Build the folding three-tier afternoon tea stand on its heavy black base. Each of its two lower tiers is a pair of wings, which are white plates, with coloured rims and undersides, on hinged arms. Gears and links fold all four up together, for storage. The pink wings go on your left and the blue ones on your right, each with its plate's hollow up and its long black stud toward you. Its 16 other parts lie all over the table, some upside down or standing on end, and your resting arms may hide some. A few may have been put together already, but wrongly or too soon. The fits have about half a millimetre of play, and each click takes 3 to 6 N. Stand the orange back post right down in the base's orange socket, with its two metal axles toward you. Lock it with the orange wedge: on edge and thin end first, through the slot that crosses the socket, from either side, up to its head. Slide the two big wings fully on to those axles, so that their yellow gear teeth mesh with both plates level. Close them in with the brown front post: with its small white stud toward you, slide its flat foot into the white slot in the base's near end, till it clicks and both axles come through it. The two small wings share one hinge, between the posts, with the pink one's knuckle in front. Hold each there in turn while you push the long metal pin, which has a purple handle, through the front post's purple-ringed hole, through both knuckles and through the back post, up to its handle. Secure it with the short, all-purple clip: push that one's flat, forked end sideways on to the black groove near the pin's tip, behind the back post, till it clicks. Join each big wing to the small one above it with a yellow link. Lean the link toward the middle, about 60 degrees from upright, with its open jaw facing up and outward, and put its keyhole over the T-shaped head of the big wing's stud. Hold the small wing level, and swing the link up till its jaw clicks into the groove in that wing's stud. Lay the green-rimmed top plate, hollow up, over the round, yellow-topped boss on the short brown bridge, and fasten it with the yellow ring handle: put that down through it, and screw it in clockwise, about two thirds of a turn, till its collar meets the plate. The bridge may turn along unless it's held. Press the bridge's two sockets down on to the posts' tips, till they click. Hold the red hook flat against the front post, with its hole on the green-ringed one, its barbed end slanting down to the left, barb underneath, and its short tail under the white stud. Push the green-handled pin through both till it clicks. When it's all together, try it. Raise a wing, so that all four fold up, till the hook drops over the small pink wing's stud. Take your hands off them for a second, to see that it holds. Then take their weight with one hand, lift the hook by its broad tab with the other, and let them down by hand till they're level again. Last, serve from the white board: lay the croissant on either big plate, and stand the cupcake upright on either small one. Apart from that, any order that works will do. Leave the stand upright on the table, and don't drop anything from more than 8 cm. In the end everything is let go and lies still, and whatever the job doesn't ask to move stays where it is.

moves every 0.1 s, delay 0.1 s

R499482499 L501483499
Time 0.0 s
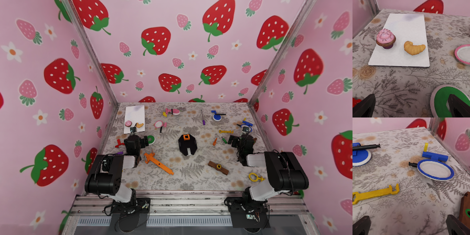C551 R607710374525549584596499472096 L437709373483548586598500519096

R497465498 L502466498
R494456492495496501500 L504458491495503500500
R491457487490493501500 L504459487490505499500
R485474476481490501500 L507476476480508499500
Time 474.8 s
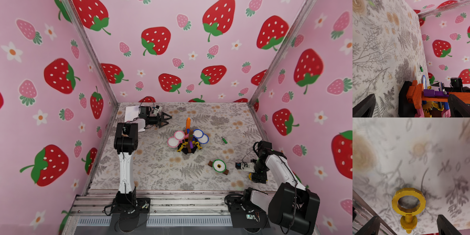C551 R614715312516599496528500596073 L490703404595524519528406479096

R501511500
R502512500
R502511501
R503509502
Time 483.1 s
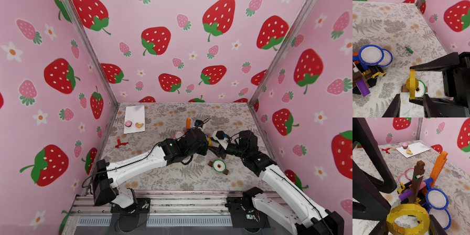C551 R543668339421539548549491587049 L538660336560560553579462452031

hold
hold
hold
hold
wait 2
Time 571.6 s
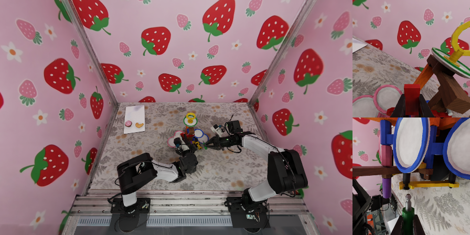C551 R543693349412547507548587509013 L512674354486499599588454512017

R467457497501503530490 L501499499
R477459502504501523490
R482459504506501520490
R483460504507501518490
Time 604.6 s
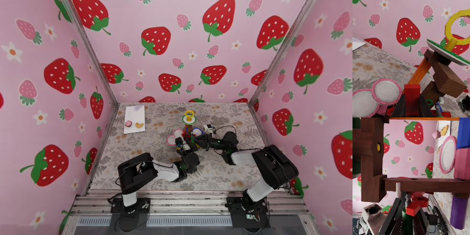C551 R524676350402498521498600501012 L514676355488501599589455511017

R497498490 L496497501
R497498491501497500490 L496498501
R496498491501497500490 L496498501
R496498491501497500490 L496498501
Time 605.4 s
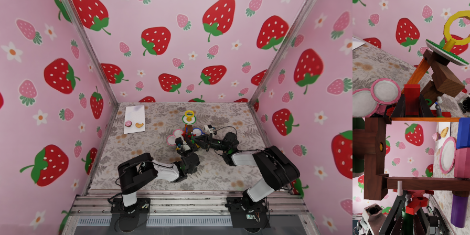C551 R525676350403498523498600501012 L514675355488501599588454511017

R496500491500496499490 L497499501
R497500491500496499490 L497499501
R496501490500495499490 L497500501
R496501490500495499490 L498500501
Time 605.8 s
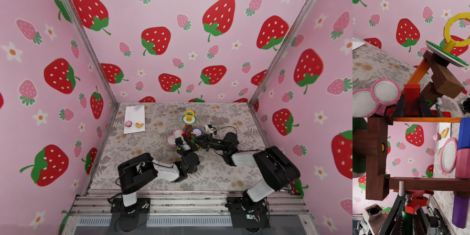C551 R525676350403498523498600502012 L514675355487500599588454512017

R496501491500495499490
R498500493501497500490
R499499496501500500490
R499499496
R500498493
R500498491
R500498491
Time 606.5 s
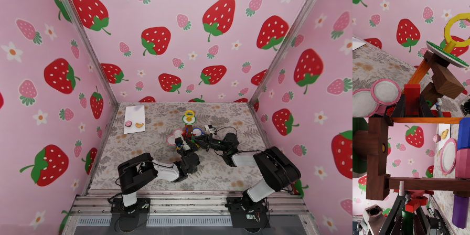C551 R525675350403498525498600502012 L514675355487500599588454512017

R499499491
R498499492501497500490 L499502499
R498498492501497500490 L499502499
R498499492501496500490 L499502499
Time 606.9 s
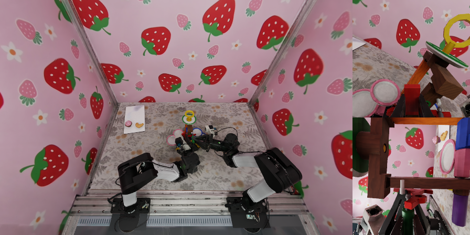C551 R525675350404498527498600501012 L514674355487500599588454512017

R498499492501496500490 L499502500
R498499492501496500490 L499502500
R498498492501496500490 L499502500
R498499492501496500490
R498498493501496500490
R498499493501496500490
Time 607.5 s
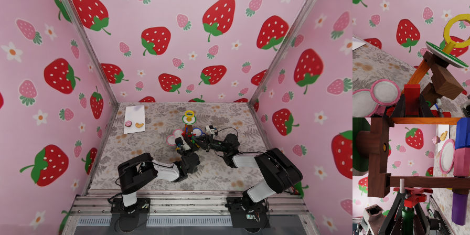C551 R525676350404498527498600501012 L514674355487500599588454512017

R498498493501496500490
R497498493501496500490
R497498493501496500490
R498498493501496500490
R498498493501496500490
R497498493501496500490
R497498493501496500490
R495500494501495500490
R493502494501493500490
R492502494501493500490
R490504495501491500490
R489504495501490500490
R489504495500490500490 L502499500
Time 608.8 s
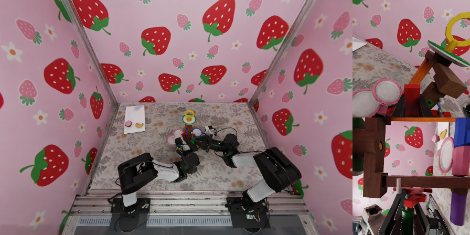C551 R524676350403498525498600501012 L513675355486501599588455513017

R491503495500492500490 L503498500
R493502494500493500490 L504497500
R494502494500494500490 L504497500
R494502494500494500490 L504497500
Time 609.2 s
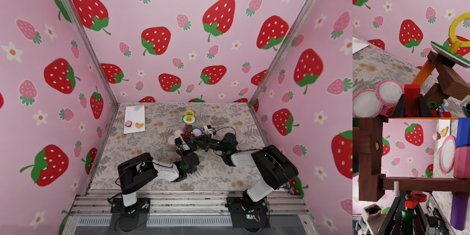C551 R524677350403498523498600501012 L512676355484501599588456514017

R494502494500494500490 L504497500
R494502494500494500490 L505497500
R494502494500494500490 L505497500
R494502494500494500490 L505497500
R494502494500494500490 L504497501
R494502494500494500490 L505497501
R494502494500494500490 L505497500
R494502494500494500490 L505497500
R494502494500494500490 L505497500
R493502493500493500490 L505497500
R493503493499493500490 L505497500
R493503493499493500490 L505497501
R493502493499493500490 L505497501
R493502493499493499490 L505497500
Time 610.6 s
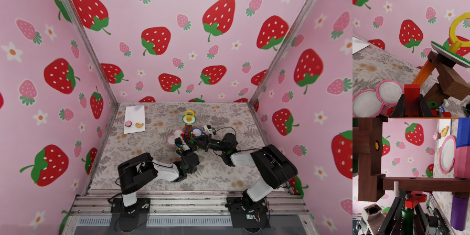C551 R524677350403497523497600501012 L512676355484501599589456515017

R493503493499493499490 L505497500
R493503493499493499490 L505497501
R493502493500493499490 L505497501
R493502493500493499490 L505497500
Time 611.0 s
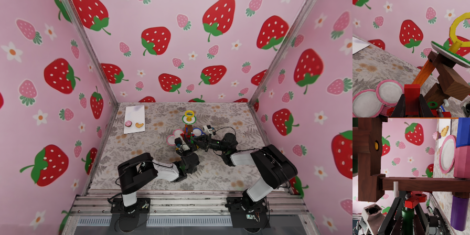C551 R523677350403497522497600501012 L512676355484501599588456515017

R493502493500493499490 L505497500
R493502493500493500490 L505497501
R494502493500493500490 L505497501
R494502493500493500490 L505497501
R494502493500493499490 L505497501
R494502493500493499490 L505497501
R493503493500493500490 L505497501501502498490
R493503493500493500490 L505497501501502498490
R493502493500493500490 L505497501501503498490
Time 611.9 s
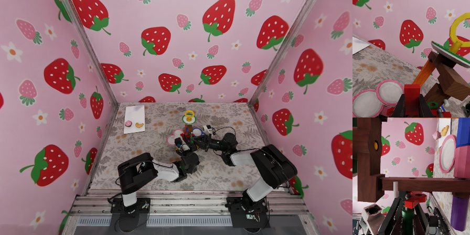C551 R523677350402497522497600501012 L512676355484501599589456515017

R493503493499493499490 L506497501501503498490
R493502493499493499490 L506497501501503498490
R493503493499493499490 L506497501501503498490
R493503493499493499490 L506497501501503498490
R494502493500493500490 L506497501501503497490
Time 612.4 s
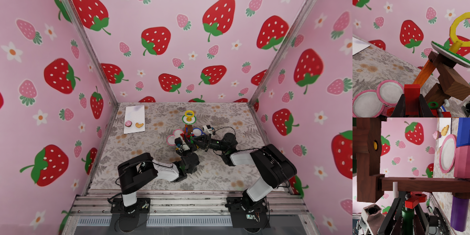C551 R523677350402497522497600501012 L512676355484501599589457515017

R494502493500493500490 L506497501501503497490
R494502493500493500490 L506497501501503497490
R494502493500493499490 L506497501501503497490
R494502493500493499490 L506497501501503497490
R494502493500493499490 L506497501501503497490
R494502493500493499490 L506497501501503497490
R494502493500493499490 L506497501501503497490
R493502494499493500490 L506497501501503497490
R493502495499493500490 L506497501501503497490
R494502496499493500490 L506497501501503497490
R494502497499493500490 L506497501501503497490
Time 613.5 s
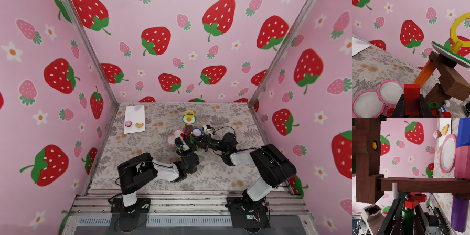C551 R523677350402497521497600501012 L512676355483501599589457516017

R495502497499494499490 L507497500501503497490
R495502496499494499490 L507497500501504497490
R496502496499494499490 L508497500501504497490
R496502496499495500490 L508497500501504497490
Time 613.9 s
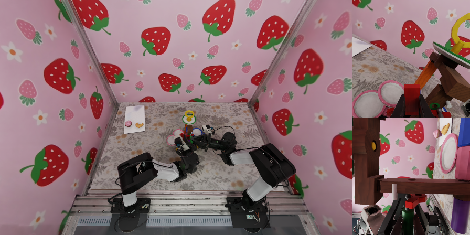C551 R523677350402497520497600501012 L511676355482501598589457516017

R496502497499495500490 L508497500501504497490
R496502498499495500490 L508497500501504497490
R495502501499495500490 L508497500501504497490
R495502503499495500490 L508497500501504497490
R495502506499495500490 L508497500501504497490
R496502507499496500490 L510497500501505497490
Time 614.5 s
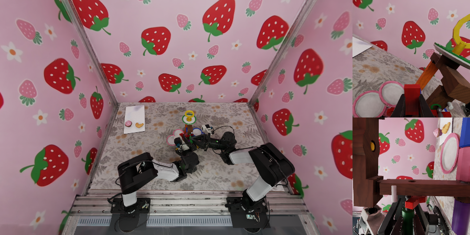C551 R522677351402497519497600501012 L511676355481501598589457517017

R497502506499497500490 L511497499501505497490
R498502505 L512497499501506497490
R499502505 L512497499501506497490
R499502505 L512497499501506497490
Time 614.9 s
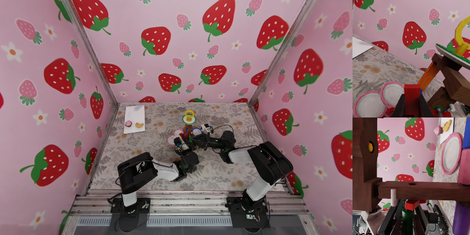C551 R522677351401497516497600501012 L510676355481501598588457518017

R499502505 L512497499501506497490
R499502505 L512497499501506497490
R499502505 L511497499501505497490
R499502505 L511497499501505498490
R499502505 L511497499501505498490
R498502505 L511497499501505498490
R499502505 L511497499501505498490
R499502505 L511497499501505498490
R498503505 L511497499501505498490
R498503505 L511497499501505498490
R498503505 L511497499501505498490
R499502503 L511497499501505498490
R499500500500499500490 L510497499501505498490
R499500497 L511497499501505498490
R499501494 L510497499501505498490
R498500493 L510497499501505498490
R499502491 L510497499501505498490
R498503489498498499490 L509497500501504498490
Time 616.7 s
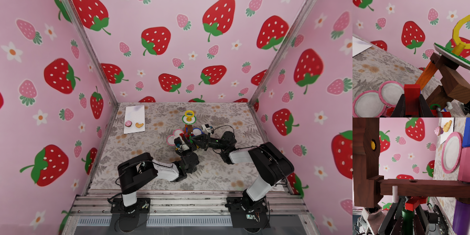C551 R522677350402497517497600501012 L511676355482501598588456517017

R498504488498498499490 L508497501501504498490
R497504490498497499490 L507497502501504498490
R495504491498496499490 L506497503501503498490
R495504491498496499490 L505497503501503498490
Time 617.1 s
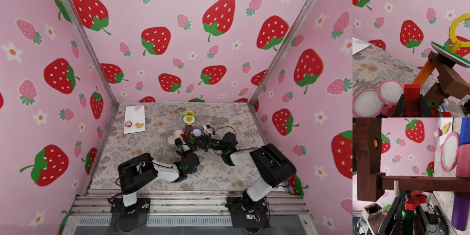C551 R523677350402497520497600501012 L512675354483501599589456515017

R495504491498496499490 L505497503501503498490
R495504491498495499490 L504498503501502498490
R494504491498495499490 L504498503
R494504491498495499490 L504497503
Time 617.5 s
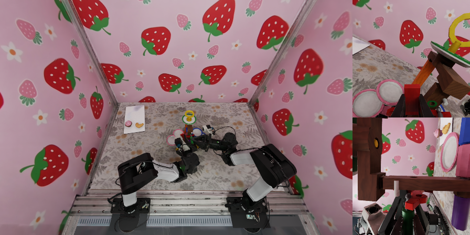C551 R523677350402497520497600501012 L512675354484501599588456515017

R494504491498495499490 L504498503
R494504491498495499490 L504497503
R494504491498495499490 L504498503
R494504491498495499490 L504498503
R494504491498495499490 L504498503
R494504491498495499490 L504498503
R496502491499497500490 L504498503
R498499491501498500490 L504498503
R498499491 L504498503
R497500491 L503498503
R496500492500496500490 L502498503
R496500492500496500490 L502498503
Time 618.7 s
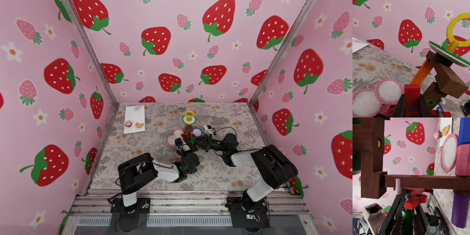C551 R524676349403496522497600501012 L513675354485501599588455514017

R496500492500496500490 L502498503
R496500492500496500490 L502498503
R496500492500496500490 L502498503
R496500492500496500490 L502498503
R496500492500496500490 L502498503
R496500492500496500490 L502498503
R496500492500496500490 L502498503
R496500492500496500490 L501498503
R496500492500496500490 L501498503
R497500492500497500490 L501498503
R498499492501498500490 L501498503
R498499492 L501498503
R497499492 L500498503
R496500493501497500490 L500499503
R496500493501497500490 L499499503
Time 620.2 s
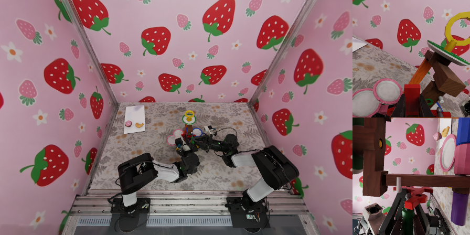C551 R525676349403496523497600501012 L513675354486500599588455513017

R496500493501496500490 L499499503
R496500493501496500490 L499499503
R496500493501496500490 L499499503
R496500493500496500490 L499499503
R496500493500496500490 L499499503
R496500493500496500490 L499499503
R496500493501496500490 L499499503
R496500493501496500490 L499499503
R496500493501496500490 L499499503
R494501493500495500490 L499499503
R492502494499494500490 L499499503
R490504494498493499490 L499499503
R488505495498491499490 L499499503
R488505495498491499490 L499499503
R489505494498492499490 L500499503
R491505493498493499490 L502499502
R491505492498493499490 L502499502
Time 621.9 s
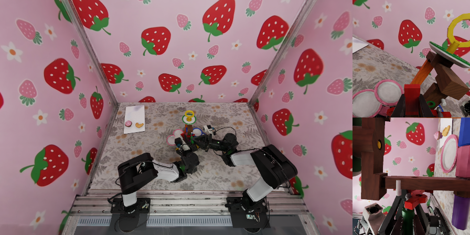C551 R524676350403496522497600501012 L512675354485500599588455514017

R491505492498493499490 L502499501
R492505492497493499490 L502499501
R492505493498493499490 L502499502
R491505492498493499490 L502499502
R491505492498493499490 L502499501
R492505493497493499490 L502499501
R492505493498493499490 L502499502
R491505492498493499490 L502499502
R491505492498493499490 L502499502
R491505492497493499490 L502499501
R490506491497492499490 L502499502
R489507490496491499490 L502499502
R488508490496490499490 L503499502
R488508490496490499490 L503499501
R489508489496491499490 L503499501
R490508489496491499490 L504499501
R490508489496492499490 L505499501
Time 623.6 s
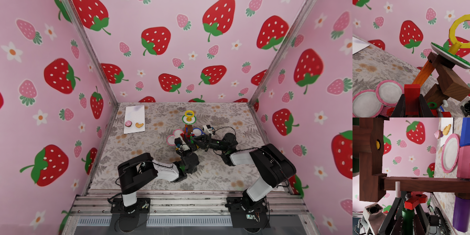C551 R523676350402496521496600501012 L512675355484501599588455515017

R490508489496492499490 L505498501
R490508489496492499490 L505498501
R490508489496492499490 L505499501
R490508489496492499490 L505498501
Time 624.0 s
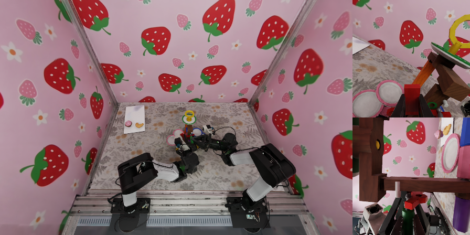C551 R523676350402496521496600501012 L512675355484501599588455515017

R490508489496492498490 L505498502
R490508489496492498490 L505498501
R490508489496492498490 L505498501
R490508489496492498490 L505498501
R490508489496492498490 L505499501
R490508489496491499490 L505498502
R490508488496491499490 L505498502
R490508488496491499490 L505498501
R490508488496491499490 L505498501
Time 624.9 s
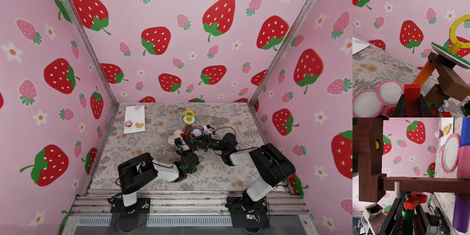C551 R523676350402496521496600501012 L512675355483501599588455515017

R490508488496491499490 L505498501
R490508488496491499490 L505498502
R490508488496491499490 L505498502
R490508488496491499490 L505498501
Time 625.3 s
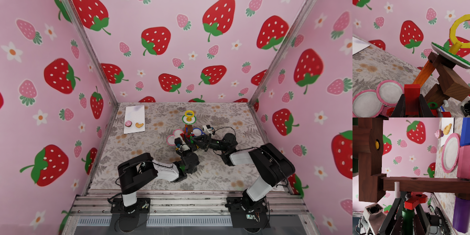C551 R523676350402495521495600501012 L512675355483501599588455515017

R490508488496491498490 L505498501
R490508488496491498490 L505498501
R490508488496491498490 L505498501
R490508488496491498490 L505498501
R490508488496491498490 L505498501
R490508488496491498490 L505498501
R490508488496491498490 L505498501
R489509488495491498490 L505498501
R489510489495490499490 L505498501501503499490
R488510489495490499490 L505498502
R488510489495490498490 L505498502501503499490
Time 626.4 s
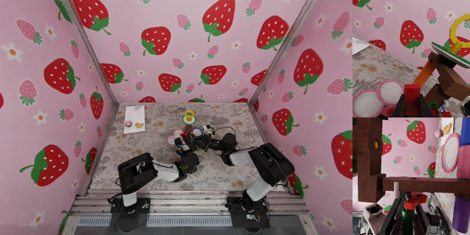C551 R523677350402495520495600501012 L512675355483501599589456515017

R489510489495490498490 L506497501501503498490
R489509489495491498490 L506497501501503498490
R489509489495491498490 L506497501501503497490
R489509489495491498490 L507497501501503498490
R490509490495491498490 L507497501501503498490
R490509492495491498490 L507497501501503497490
R490509494495491498490 L507497501501503497490
R490509496495492498490 L507497501501503497490
